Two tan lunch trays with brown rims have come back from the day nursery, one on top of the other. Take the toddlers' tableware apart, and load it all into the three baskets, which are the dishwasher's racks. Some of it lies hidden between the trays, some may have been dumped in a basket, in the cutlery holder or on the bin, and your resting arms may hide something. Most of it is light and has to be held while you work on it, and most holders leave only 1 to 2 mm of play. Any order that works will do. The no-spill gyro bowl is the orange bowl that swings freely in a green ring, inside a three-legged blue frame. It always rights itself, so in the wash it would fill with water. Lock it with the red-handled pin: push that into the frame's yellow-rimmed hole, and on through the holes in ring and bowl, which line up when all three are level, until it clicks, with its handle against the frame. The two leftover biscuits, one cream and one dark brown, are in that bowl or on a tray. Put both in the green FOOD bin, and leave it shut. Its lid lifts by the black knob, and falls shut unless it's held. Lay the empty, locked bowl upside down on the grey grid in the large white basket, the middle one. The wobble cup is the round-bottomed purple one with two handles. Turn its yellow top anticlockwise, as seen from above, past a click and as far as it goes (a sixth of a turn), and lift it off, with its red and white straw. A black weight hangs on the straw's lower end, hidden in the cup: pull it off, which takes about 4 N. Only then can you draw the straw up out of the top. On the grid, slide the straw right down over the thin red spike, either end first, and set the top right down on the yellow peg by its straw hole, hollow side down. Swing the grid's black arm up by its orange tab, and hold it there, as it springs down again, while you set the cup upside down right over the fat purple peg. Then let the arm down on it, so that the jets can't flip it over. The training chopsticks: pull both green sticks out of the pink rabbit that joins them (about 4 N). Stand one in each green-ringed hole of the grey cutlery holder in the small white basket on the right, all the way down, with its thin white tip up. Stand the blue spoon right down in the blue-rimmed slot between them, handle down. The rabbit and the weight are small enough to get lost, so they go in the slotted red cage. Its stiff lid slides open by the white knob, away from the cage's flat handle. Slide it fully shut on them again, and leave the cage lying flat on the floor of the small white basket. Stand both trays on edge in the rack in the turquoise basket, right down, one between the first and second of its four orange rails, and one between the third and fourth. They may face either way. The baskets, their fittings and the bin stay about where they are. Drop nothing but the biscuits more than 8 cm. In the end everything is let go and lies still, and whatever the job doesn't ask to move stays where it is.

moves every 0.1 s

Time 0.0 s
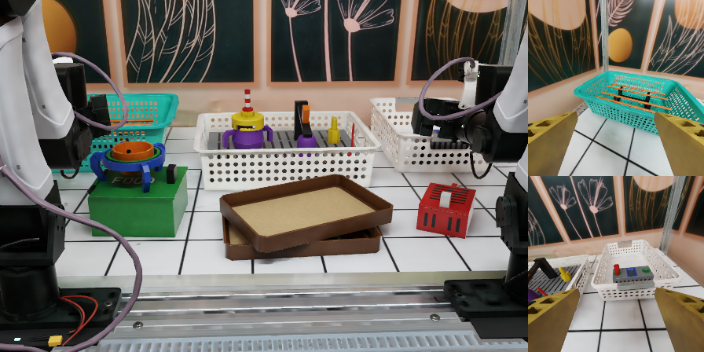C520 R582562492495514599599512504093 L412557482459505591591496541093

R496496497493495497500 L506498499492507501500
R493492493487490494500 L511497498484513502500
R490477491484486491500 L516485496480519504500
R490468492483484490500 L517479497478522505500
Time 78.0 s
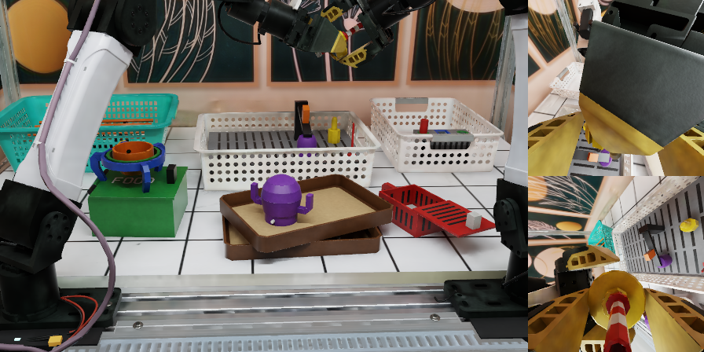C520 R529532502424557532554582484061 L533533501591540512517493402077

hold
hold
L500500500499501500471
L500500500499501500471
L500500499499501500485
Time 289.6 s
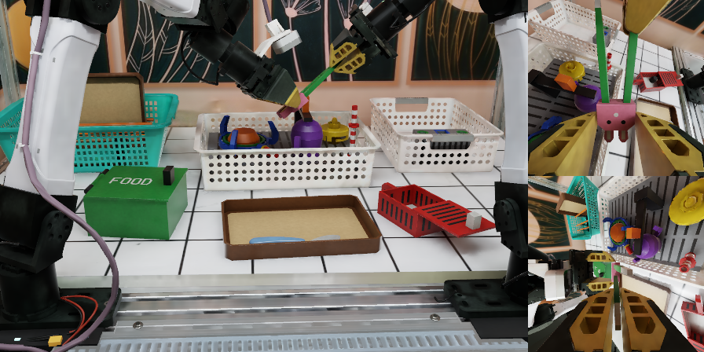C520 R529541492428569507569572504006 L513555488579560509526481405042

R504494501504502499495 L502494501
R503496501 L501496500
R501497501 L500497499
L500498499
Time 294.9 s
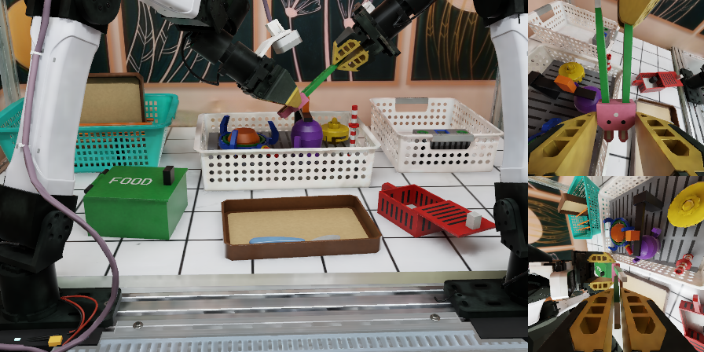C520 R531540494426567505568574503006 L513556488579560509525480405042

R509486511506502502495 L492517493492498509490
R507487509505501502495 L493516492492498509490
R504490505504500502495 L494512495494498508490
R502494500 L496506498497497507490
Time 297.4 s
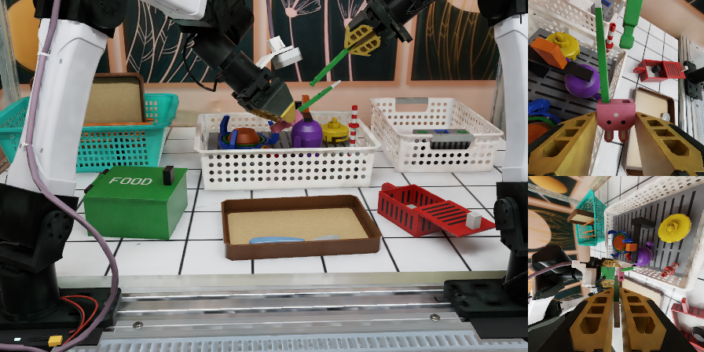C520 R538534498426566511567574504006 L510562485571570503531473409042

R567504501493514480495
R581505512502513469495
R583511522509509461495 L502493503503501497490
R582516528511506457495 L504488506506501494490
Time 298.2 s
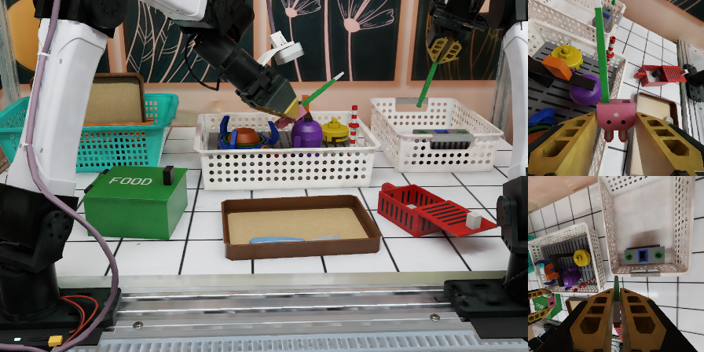C520 R583543513479593529596525491006 L513560488575566506529476407042

R572512532507508468495 L503474504510503490490
R557511529508506474495 L501477502509502492490
R536514520507504482495 L500478501508502494490
R522519514505502487495 L500480500507501495490
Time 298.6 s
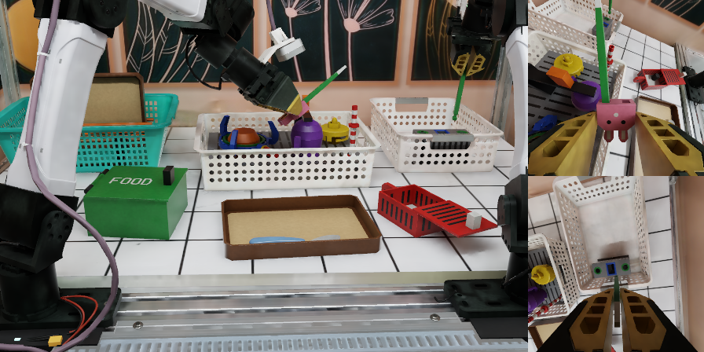C520 R596552518497596529599507487006 L514559488577564507527477406042

R515510510505502490495 L499481499507501495490
R513489512509502491495 L498481500507501495490
R512481511510502492495 L499482500506501495490
R512481510509502492495 L500487501504501497490
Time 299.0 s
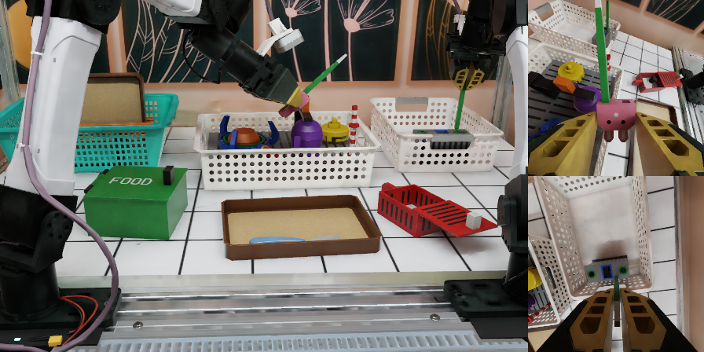C520 R597556519498596528599506487006 L514554488579560509525481405042

R511481507508502493495 L499496501
R511481507508502493495 L498504501
R509482505507502494495 L498505501
R507484503506501495495 L498505501
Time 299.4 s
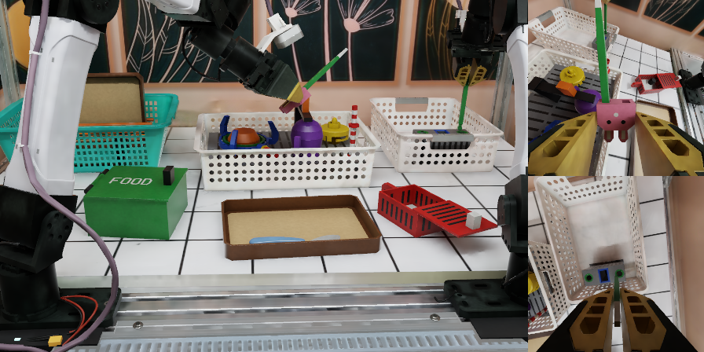C520 R598555520502595532599502486006 L514553488580559509525482405042

R504489501504501497495 L498504501
R501496500 L499504501
L499504501
R499504500 L500504500
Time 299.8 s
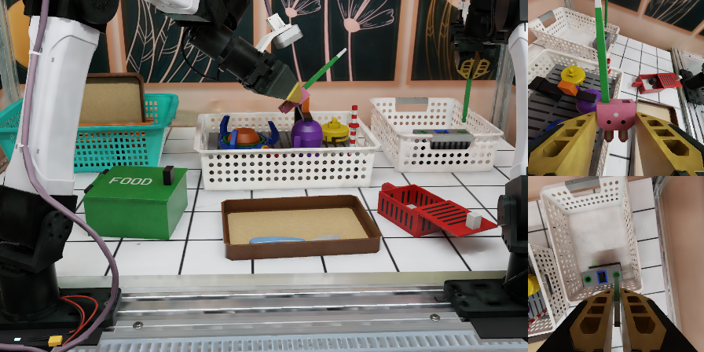C520 R600551521506593536599500486006 L514553488580559510525482405042

R499503500 L500504500
R499503500 L500504500
R499503500 L500504500
R498503500 L500503500
R499503500 L500503500
R499503500 L500503500
R499503500 L500503500
R499503500 L500503500
R499503500 L500503500
R499503500 L500503500
R499503500 L500503500
R499502500 L500503500
R499502500 L500503500
R500505501 L500503500
R500508502498500500495 L500503500
R501510503
R501510503
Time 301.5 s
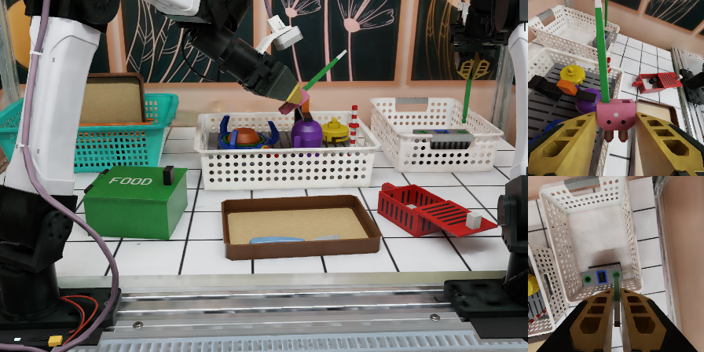C520 R600552521505593535599500486006 L514554488580559509525482405042

R500509503498500501495
R501508503
R500509503498500501495
R501510504497500500495
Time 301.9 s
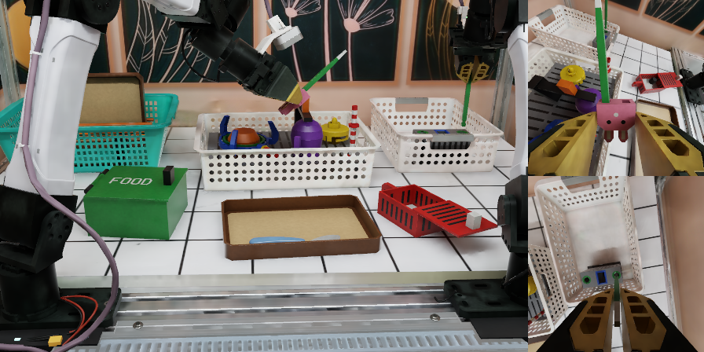C520 R600554521505594534599500486006 L514554488580559509525482405042

R501512504497500500495
R501511504
R501509503498500501495
R500509503498500501495
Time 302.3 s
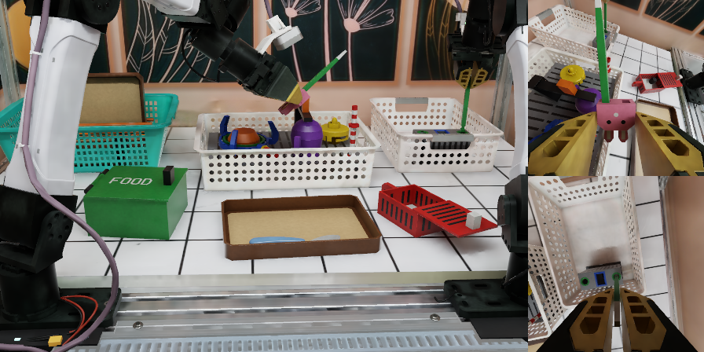C520 R600556522505595532599500486006 L514554488580559509525482405042

R501511502
R501512502500500500495
R500512501
R500512500
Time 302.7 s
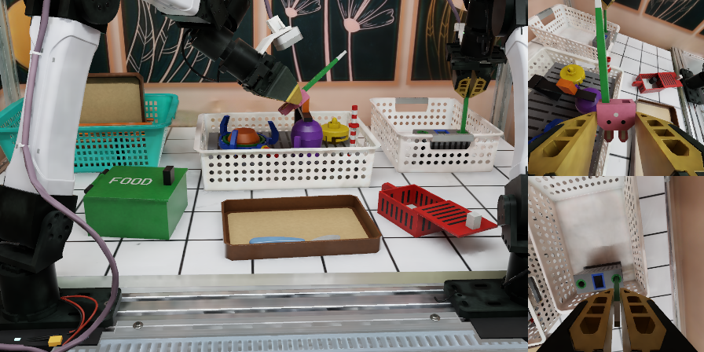C520 R600562522505595529599499486006 L514554488580560509525482405042

R500505500504500500495
R500501500505500500495
R500499500505500499495
R500500500505500499495
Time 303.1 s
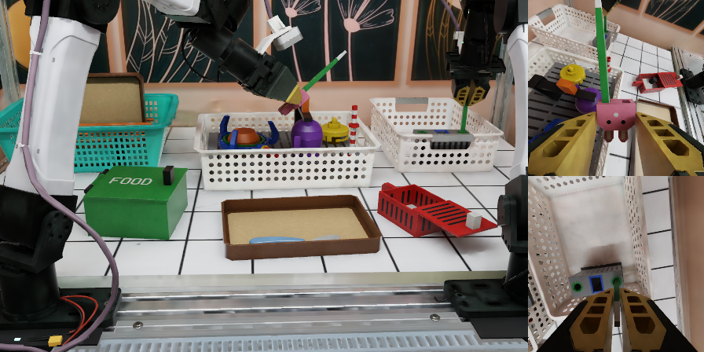C520 R600565521505595531599499486006 L514554488580560509525482405042

R500500500505500500495
R500501501504500500495
R500501501503500500495
R501502501
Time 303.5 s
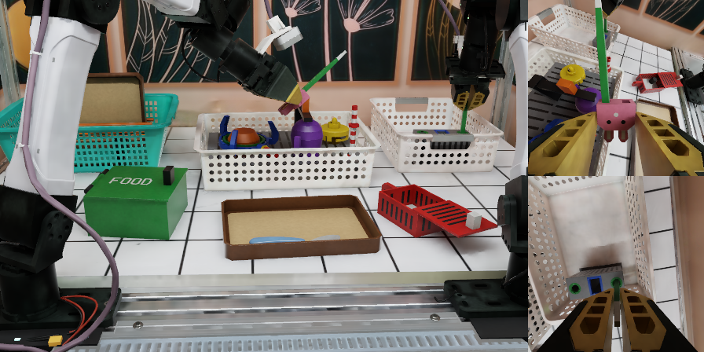C520 R600567521505595532599499486006 L514554488580560509525482405042

R501504501
R501505502
R501507502
R501508502
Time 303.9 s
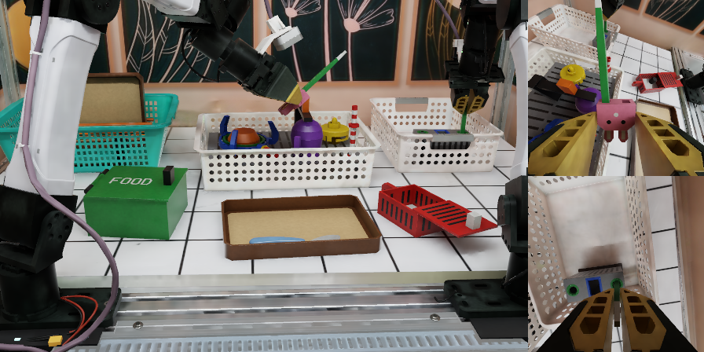C520 R600569521505594533599500486006 L514554488580560509525482405042

R501508502
R501507502
R501504502
R501502502
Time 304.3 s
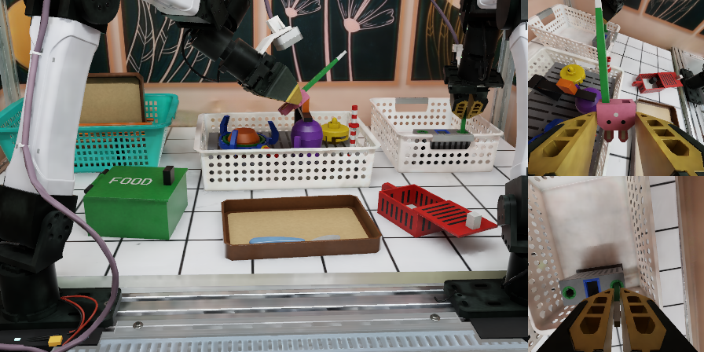C520 R600571521505594533599500486006 L514554488580560509525482405042

hold
R500500500500500500495
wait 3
R499500500500500500515
R498500500500499500515
R497494492500499500512
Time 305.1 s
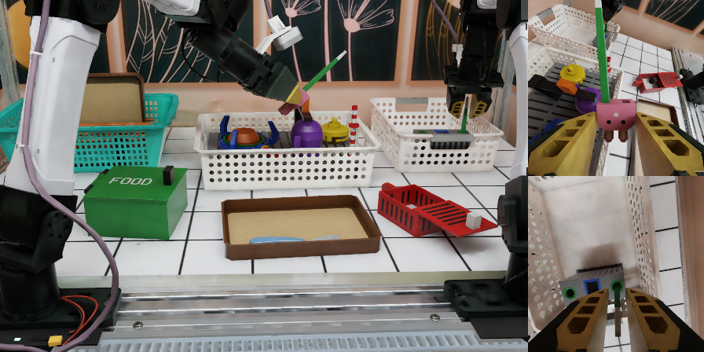C520 R600571521505594533599500486019 L514554488580560509525482405042

R495487484
R494474476499500500500
R494456473
R484441470502499505500
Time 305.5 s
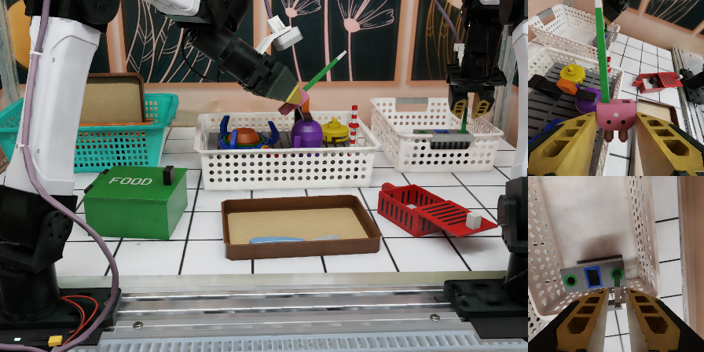C520 R599568515505595531599500486019 L514554488580560509525482405042

R473438467501498510500
R448443469499495521509
R427447475498493530509
R412450476497491535513
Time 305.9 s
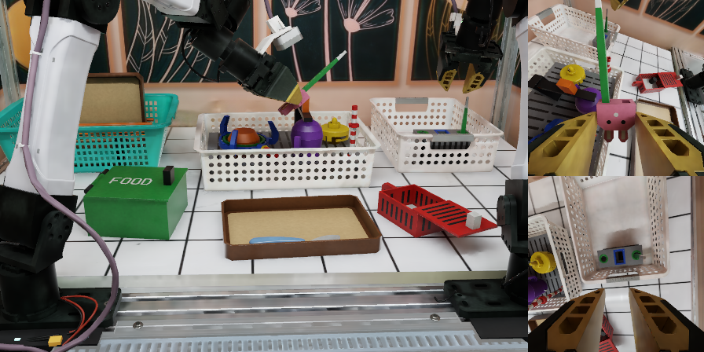C520 R586554509488594531598516491030 L514554488580560509525482405042

R408450475496490538509
R408449473494489539512
R410446472494488540507
R412450473491487540500
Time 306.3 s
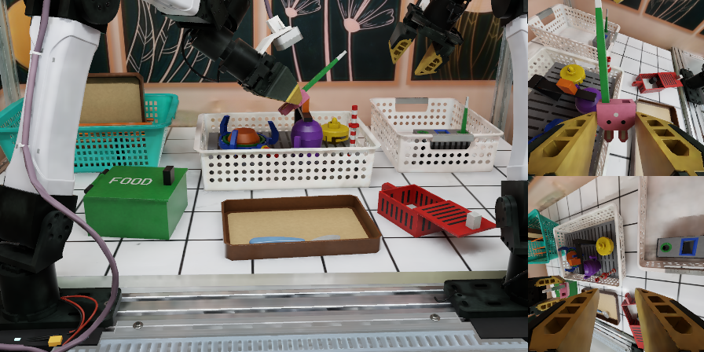C520 R561542505453585525588548501043 L514554488580560509525482405042

R413458473488487539500
R427472479486489532500
R441487485485491525500
R463494491488495516500
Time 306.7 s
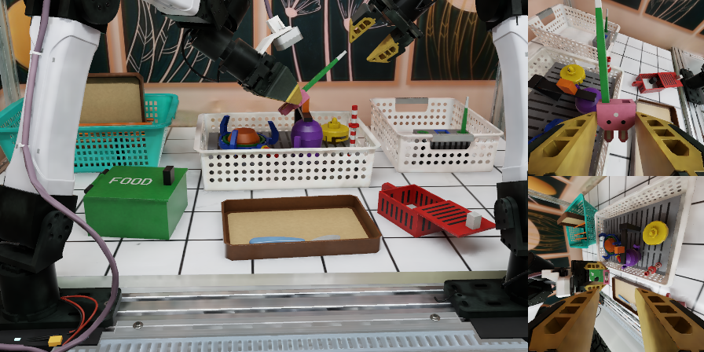C520 R540535501430571512572570505043 L514554488580560509525482405042

R480494493491497511500
R489490494495499508500
R492490494496499506500
R493492494496499505500
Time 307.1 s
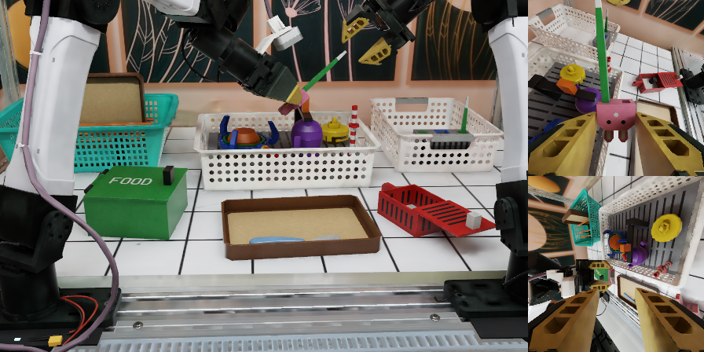C520 R538535500427568509568573503043 L514554488580560509525482405042

R493493495497499504500
R494495496497499504500
R496498497498499502500
R497500498
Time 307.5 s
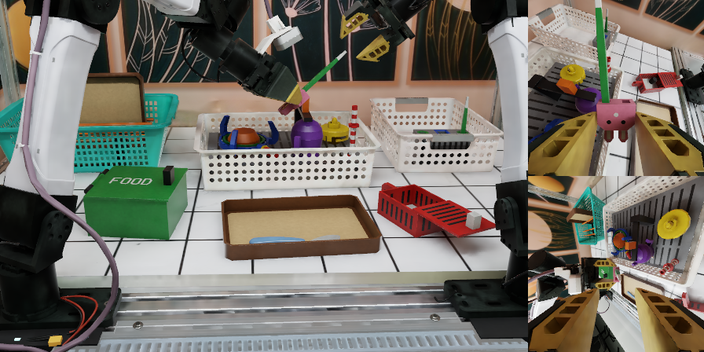C520 R537533499425566507566575502043 L514554488580560509525482405042

R498500499
hold
hold
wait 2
R493507502
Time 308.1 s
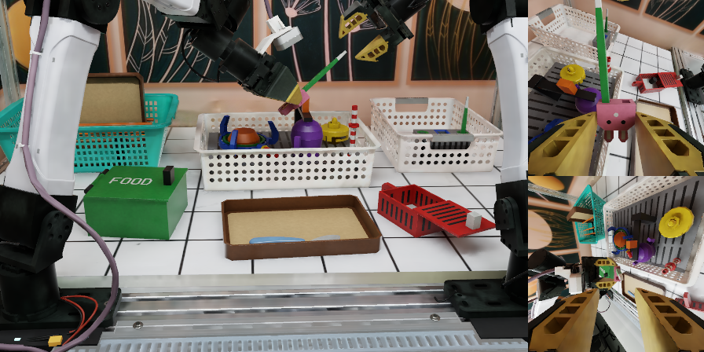C520 R536533499425566506566575502043 L514554488580560509525482405042

R486511503501501499500
R484514503
R486514504503501499500
R491509506505502499500
